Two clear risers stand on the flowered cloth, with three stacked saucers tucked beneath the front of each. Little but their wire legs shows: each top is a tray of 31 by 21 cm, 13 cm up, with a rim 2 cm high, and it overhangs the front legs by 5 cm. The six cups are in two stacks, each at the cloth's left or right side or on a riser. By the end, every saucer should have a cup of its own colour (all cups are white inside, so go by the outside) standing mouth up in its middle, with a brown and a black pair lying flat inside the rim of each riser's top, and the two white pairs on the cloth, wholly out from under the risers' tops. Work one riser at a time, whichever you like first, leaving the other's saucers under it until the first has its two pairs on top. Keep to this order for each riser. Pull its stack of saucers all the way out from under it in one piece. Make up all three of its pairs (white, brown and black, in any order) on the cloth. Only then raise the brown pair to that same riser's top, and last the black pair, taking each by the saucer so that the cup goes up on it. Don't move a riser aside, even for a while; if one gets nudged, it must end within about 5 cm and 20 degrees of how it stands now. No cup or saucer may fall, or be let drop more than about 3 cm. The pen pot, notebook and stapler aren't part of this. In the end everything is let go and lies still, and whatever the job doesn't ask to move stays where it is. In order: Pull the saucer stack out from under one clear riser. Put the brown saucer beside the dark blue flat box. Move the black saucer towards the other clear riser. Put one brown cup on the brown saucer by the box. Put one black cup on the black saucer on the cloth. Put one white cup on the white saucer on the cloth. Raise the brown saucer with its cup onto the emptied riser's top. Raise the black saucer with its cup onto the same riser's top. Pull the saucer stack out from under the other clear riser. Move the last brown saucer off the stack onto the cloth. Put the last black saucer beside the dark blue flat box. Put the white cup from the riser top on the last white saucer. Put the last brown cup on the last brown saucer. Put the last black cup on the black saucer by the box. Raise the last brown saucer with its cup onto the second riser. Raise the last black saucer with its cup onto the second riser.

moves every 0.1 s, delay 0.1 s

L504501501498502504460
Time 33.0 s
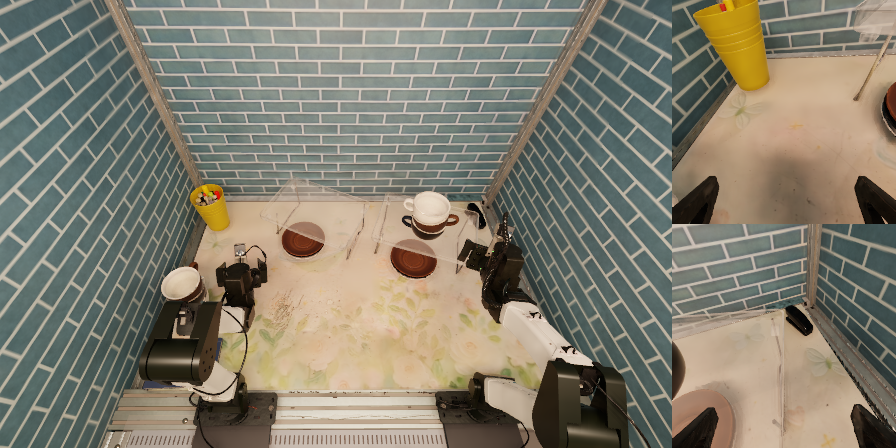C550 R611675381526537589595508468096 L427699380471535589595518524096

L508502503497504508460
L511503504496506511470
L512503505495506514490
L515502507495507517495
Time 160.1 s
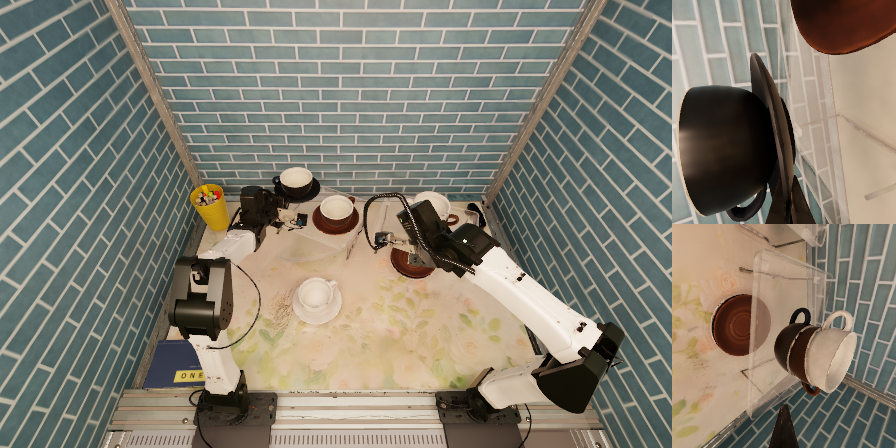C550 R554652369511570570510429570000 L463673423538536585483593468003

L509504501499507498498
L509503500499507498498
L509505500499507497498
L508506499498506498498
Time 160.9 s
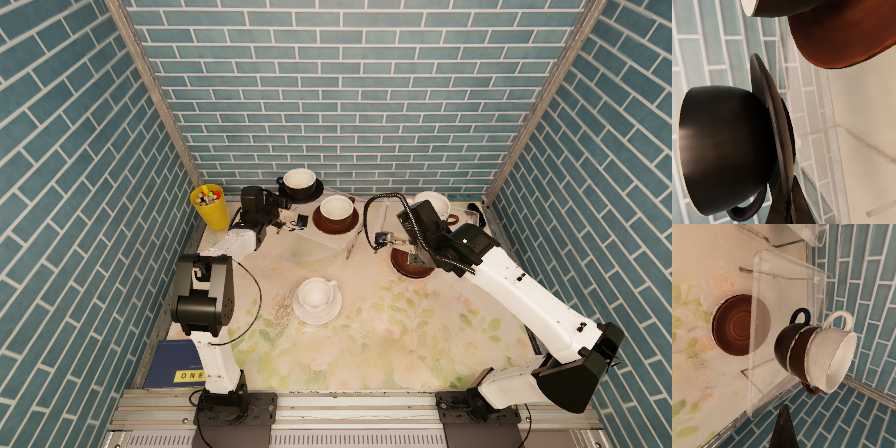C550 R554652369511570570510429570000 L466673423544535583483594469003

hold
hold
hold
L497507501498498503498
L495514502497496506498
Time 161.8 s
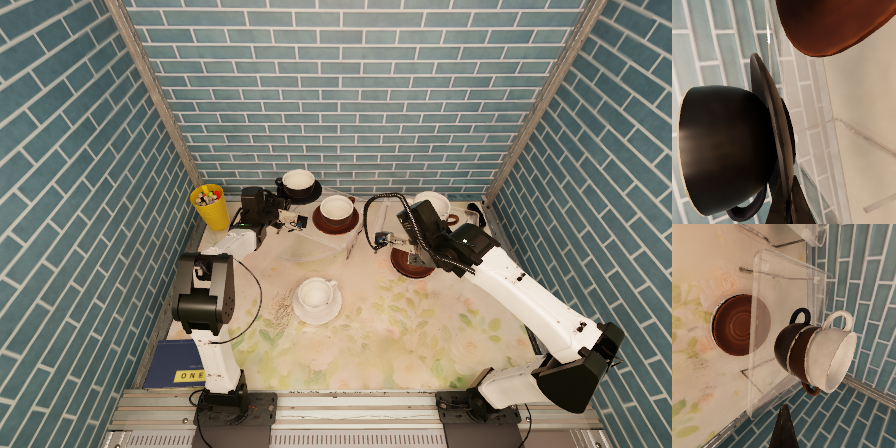C550 R554652369511570570510429570000 L464676425540537584480593469003

L500532495494498502498
L500535492492498502498
L500545486488498503498
L499555482483497504498
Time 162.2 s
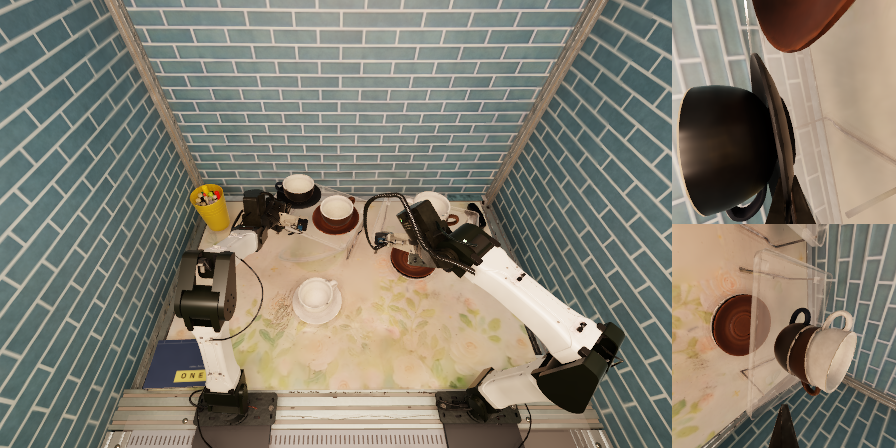C550 R554652369511570570510429570000 L463682425539541583479591465003

L499552482483498503498
L499552481483498503498
L499555480482498503498
L499555480482498503516
L498554480482498503516
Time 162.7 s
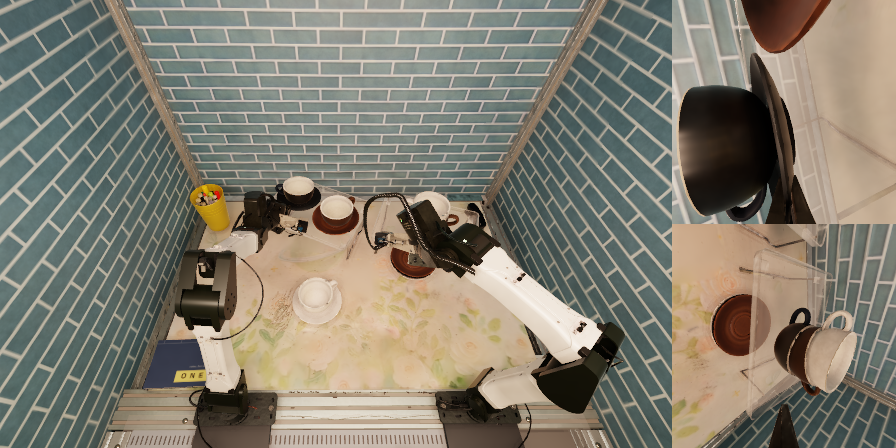C550 R554652369511570570510429570000 L463682425539541583478591465005

L498555480482498503512
L498556479481497503500
L498556479481497503500
L499556479481497503500
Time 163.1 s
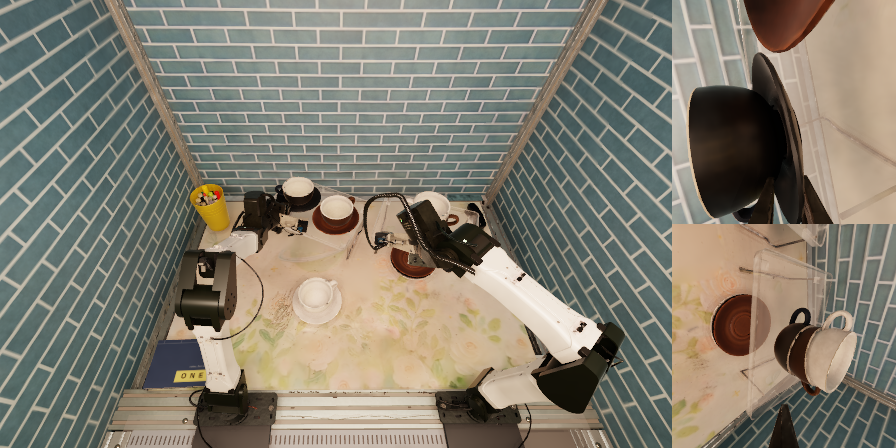C550 R554652369511570570510429570000 L463683424538541583478591465018

L498556477474498505500
L497558474466498508500
L498558472462499509500
L497557471461500510500
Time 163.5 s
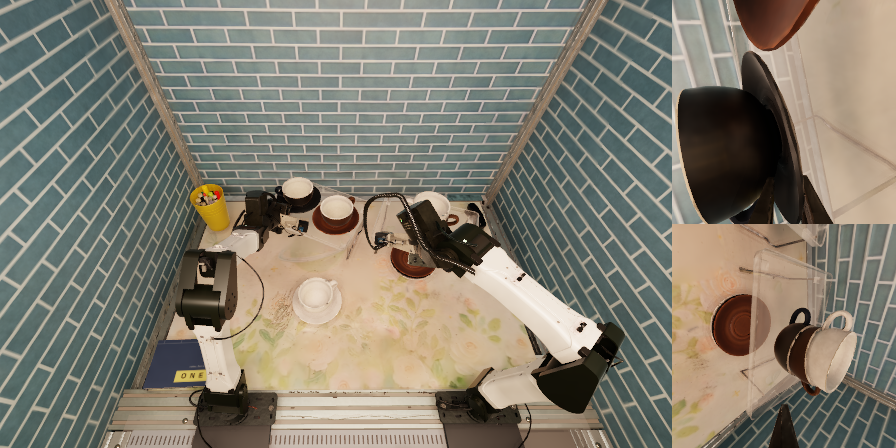C550 R554652369511570570510429570000 L463684425536547581477588459018

L497554469462500510500
L496551468463500510500
L495547468464500509500
L496546469465500509500
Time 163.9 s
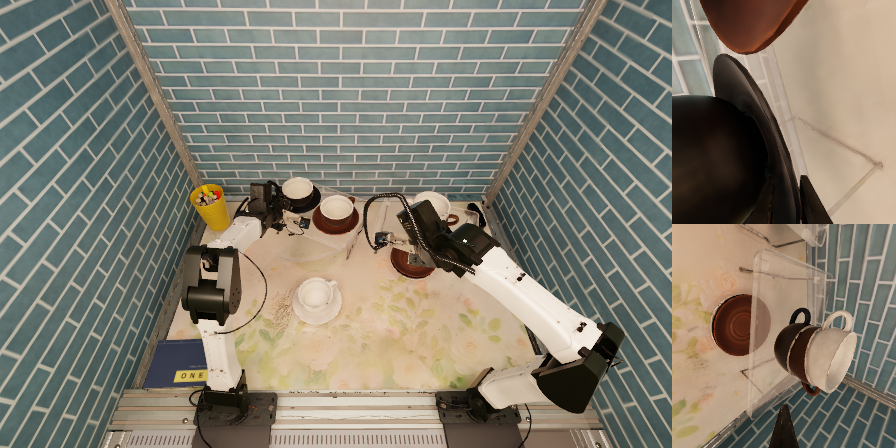C550 R554652369511570570510429570000 L464686425532563571471578444018

L494546466470500507500
L492547463474499505500
L492546463477499504500
L492547462477499504500
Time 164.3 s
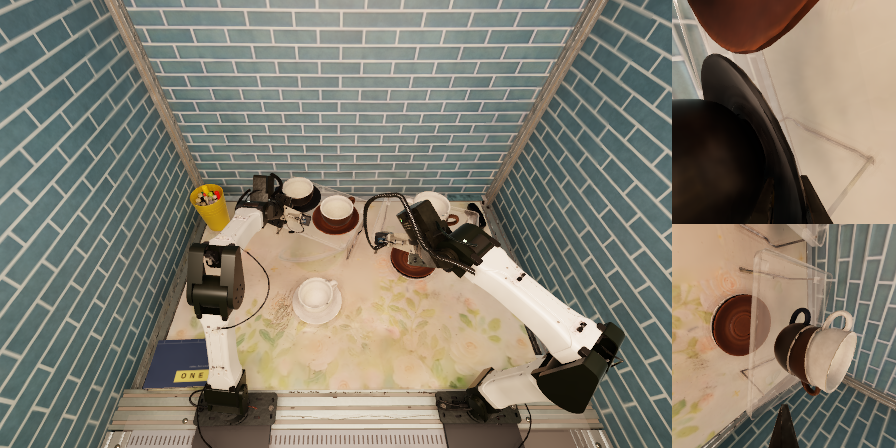C550 R554652369511570570510429570000 L464686426531568567469574440018

L489539456477500503500
L485531450477500502500
L484521448479500501500
L485512448481500501500
L485505451483500500500
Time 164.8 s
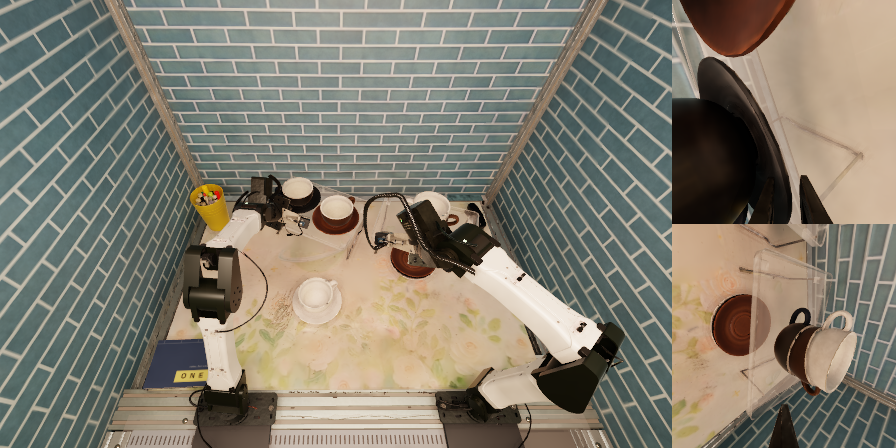C550 R554652369511570570510429570000 L462686421531570565468572438018

L486497454486500500500
L486481459491501499500
L488467464497501498500
L506468468494504498529
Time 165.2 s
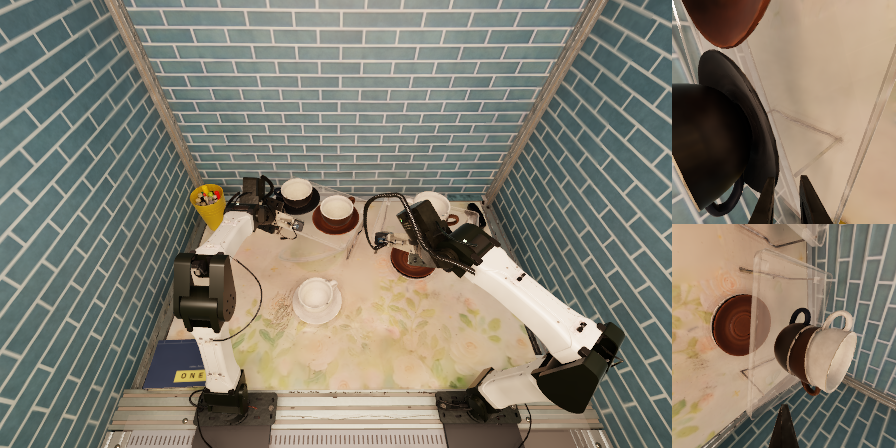C550 R554652369511570570510429570000 L458681416530571564468571437018

L524478469489507499529
L538489471483509500516
L545496468482510501500
L544506465481510501500
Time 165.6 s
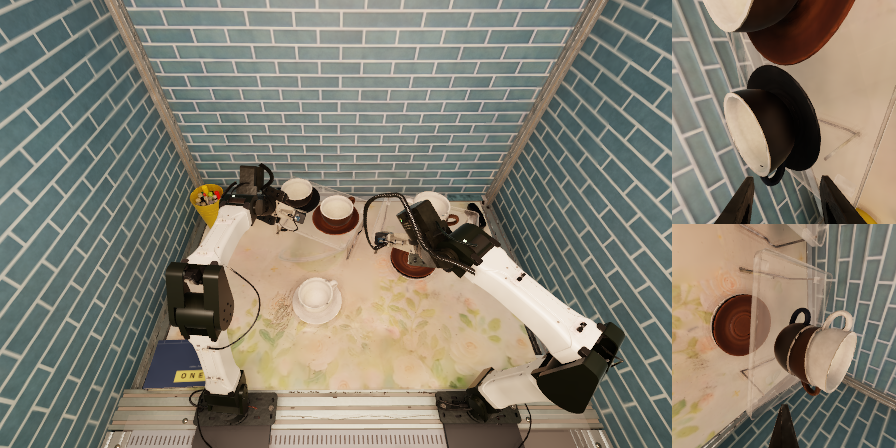C550 R554652369511570570510429570000 L465667414534567566465574442046

L538514461480509502500
L521518467481505502500
L521515467484505502500
L523512465486505502500
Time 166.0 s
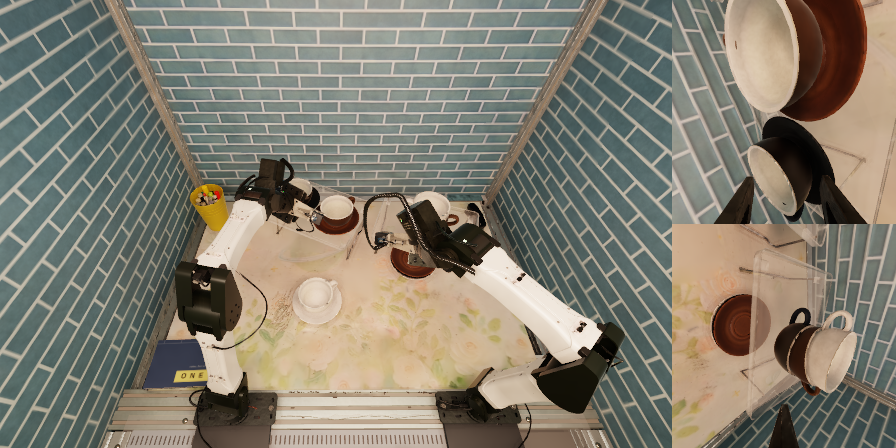C550 R554652369511570570510429570000 L480664409540571558458571443046

L530508461488507502500
L533506456491508501500
L531504453493507501500
L527502451495506501500
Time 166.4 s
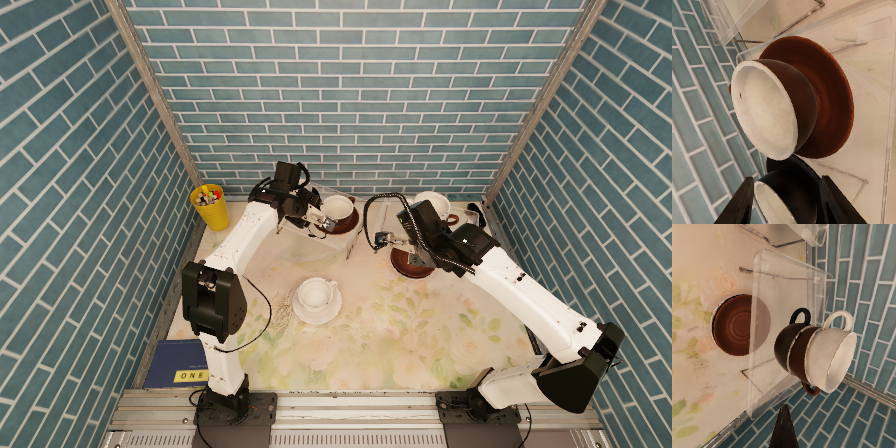C550 R554652369511570570510429570000 L490665403545572553453569445046

L515498462497503501500
L514501464497504499500
L514508462497505499500
L519514457496508498500
